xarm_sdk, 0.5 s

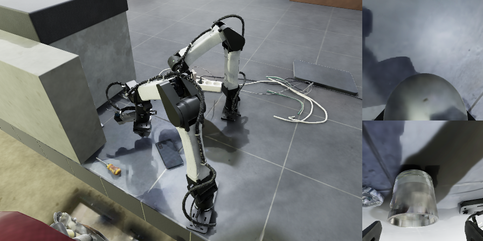R 150 -113 80, -39 5 -92, -26 -96 6, 94. L 335 56 62, 19 -15 -97, 31 -93 21, 57. Camera -60 690 773, 24 -70 -67, -95 -32 0
right.set_servo_cartesian([150.2, -112.8, 80.0, 176.4, 22.7, -16.3])
right.set_gripper_position(850)
left.set_servo_cartesian([334.9, 56.3, 61.6, 168.0, -7.7, 19.8])
left.set_gripper_position(520)

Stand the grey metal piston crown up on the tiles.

right.set_servo_cartesian([153.3, -102.7, 60.3, 179.1, 21.2, -15.4])
left.set_servo_cartesian([365.5, 43.1, 74.9, 163.2, -31.6, 7.6])
left.set_gripper_position(150)
